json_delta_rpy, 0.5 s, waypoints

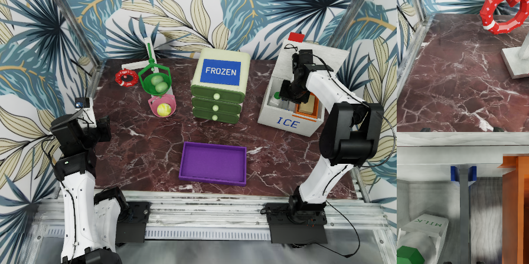R 425 -330 117, 35 -11 -93, -32 -95 0, 17. L 266 364 210, 87 8 -48, 8 -100 -2, 45. Camera -127 11 844, 48 3 -88, 1 -100 -2

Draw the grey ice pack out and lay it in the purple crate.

{"right": {"position": {"x": 2.1, "y": -2.6, "z": -2.9}, "rotation": {"roll": 0.0, "pitch": -0.2, "yaw": 0.1}}, "left": {"position": {"x": 0.0, "y": -0.2, "z": 0.0}, "rotation": {"roll": 0.0, "pitch": 0.0, "yaw": -0.1}, "grip": 0.51}}
